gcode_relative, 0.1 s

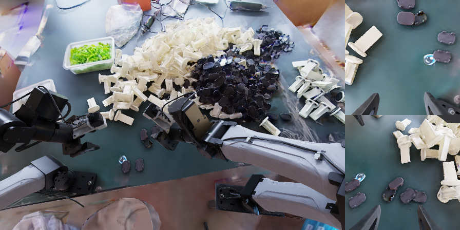R 180 0 103, 29 71 -64, 92 -38 -1, 56. L 129 210 106, 23 -38 -90, -89 -44 -4, 63. Camera -50 -91 632, 48 8 -87, 9 -99 -4

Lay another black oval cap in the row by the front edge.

T1 G91 G1 X-5.6 Y9.6 Z-3.9 A-1.2 B2.1 C-2.8 S56.9
T2 G91 G1 X0.5 Y0.5 Z-0.3 A0.1 B0.1 C0.1 S63.4
